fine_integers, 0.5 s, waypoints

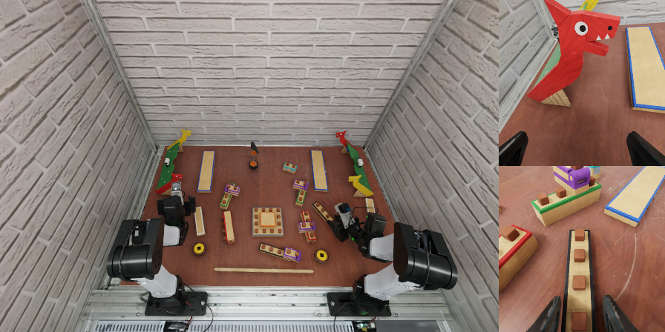R 303 -291 28, 74 42 -53, 50 -86 2, 43. L 376 367 76, 86 28 -43, 21 -96 -20, 93. Camera -118 65 903, 63 0 -78, 0 -100 0
30257,-29091,2839,-24708,-6850,-13695,4317,37637,36683,7598,-24387,-1129,-14845,9271

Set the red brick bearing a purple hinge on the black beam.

30753,-26817,8944,-25797,-5061,-9797,4843,37652,36687,7627,-24380,-1131,-14853,9270
